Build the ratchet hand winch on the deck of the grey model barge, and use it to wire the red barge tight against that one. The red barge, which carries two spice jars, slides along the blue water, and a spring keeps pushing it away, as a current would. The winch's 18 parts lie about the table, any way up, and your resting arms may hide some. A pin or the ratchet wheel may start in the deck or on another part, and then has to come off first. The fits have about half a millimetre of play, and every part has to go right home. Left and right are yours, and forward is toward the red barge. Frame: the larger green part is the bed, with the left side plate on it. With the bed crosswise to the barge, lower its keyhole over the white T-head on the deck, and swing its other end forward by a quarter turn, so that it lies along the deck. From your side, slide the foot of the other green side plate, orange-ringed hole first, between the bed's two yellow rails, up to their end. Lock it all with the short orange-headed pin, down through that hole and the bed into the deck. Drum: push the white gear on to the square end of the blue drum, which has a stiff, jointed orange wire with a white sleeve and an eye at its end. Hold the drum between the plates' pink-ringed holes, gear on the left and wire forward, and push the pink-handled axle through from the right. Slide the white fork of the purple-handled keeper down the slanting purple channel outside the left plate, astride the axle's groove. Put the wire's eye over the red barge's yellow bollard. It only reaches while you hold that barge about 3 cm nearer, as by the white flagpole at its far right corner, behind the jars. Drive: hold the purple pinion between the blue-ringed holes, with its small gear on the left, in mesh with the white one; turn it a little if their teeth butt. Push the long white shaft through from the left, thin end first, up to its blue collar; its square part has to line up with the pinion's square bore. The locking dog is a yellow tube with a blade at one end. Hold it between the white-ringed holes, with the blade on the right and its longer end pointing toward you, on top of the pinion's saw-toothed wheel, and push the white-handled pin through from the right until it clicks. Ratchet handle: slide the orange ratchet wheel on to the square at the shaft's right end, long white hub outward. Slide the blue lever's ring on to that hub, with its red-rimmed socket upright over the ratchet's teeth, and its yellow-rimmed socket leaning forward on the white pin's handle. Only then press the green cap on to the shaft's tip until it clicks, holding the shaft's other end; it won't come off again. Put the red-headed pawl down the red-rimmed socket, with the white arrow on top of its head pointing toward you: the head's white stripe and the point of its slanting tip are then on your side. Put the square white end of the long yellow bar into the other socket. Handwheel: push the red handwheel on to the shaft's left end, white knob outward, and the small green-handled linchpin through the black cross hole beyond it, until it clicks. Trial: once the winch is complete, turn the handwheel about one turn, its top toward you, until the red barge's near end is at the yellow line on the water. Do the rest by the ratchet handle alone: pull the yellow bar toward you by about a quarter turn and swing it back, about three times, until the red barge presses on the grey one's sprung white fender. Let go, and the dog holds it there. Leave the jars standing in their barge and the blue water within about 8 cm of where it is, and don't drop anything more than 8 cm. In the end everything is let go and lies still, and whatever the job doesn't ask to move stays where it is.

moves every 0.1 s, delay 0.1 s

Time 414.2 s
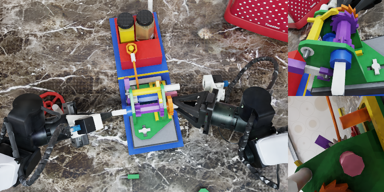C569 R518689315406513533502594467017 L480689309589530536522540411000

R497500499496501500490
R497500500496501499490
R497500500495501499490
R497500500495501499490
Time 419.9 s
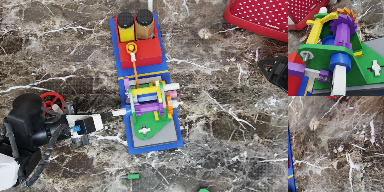C569 R580692340460566564579560487043 L480689309589529535522541411000

R605515469470495454500
R598510464469494459500
R585508461470495466500
R574506460472497472500
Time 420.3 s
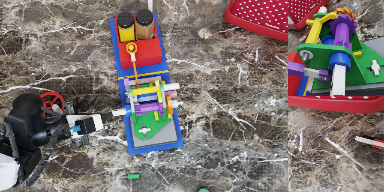C569 R606692340484584551596525489043 L480689309589529535522540411000

R560505464476500478500
R552503468480503482500
R541503472484506486500
R535503474486507489500
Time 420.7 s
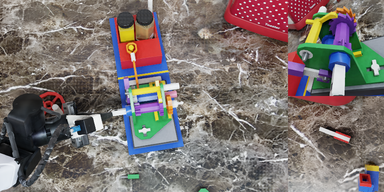C569 R616692338493591541599510495043 L480689309589529535522540411000

R531504475487508490500
R531503477488509490500
R531503478489510490500
R531502478489510490500
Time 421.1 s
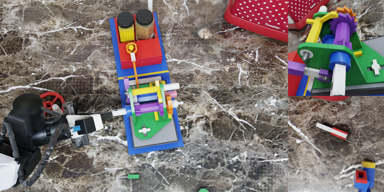C569 R617692337494592538600509496043 L480689309589529535522540411000

R527503480490509491500
R520503484491507492500
R514503489493505493500
R510503492495503495500
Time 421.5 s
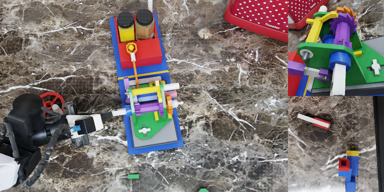C569 R622692333499594533599504490043 L480689309589529535522540411000

R508502495497503496500
R506500498498502497500
R503500500
hold
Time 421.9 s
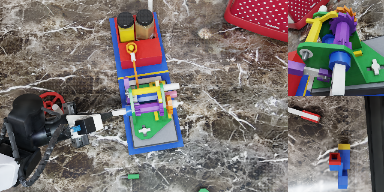C569 R624693331504595529599500488043 L480689309589529535522540411000

hold
hold
hold
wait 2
R500505505502499501490
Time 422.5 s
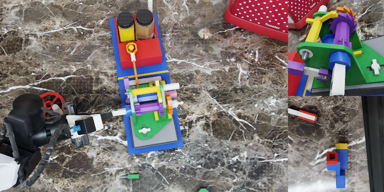C569 R625693331505596529599499487043 L480689309589529535522540411000

R502510509504499501490
R502518513504499501494
R501525514504499502500
R498530512502499502500
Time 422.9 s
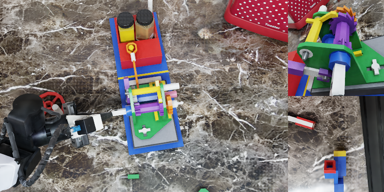C569 R626695334505595531599499487034 L480689309589529535522540411000

R495531510501499503500
R495526508
R494522508
R493518506501498502500
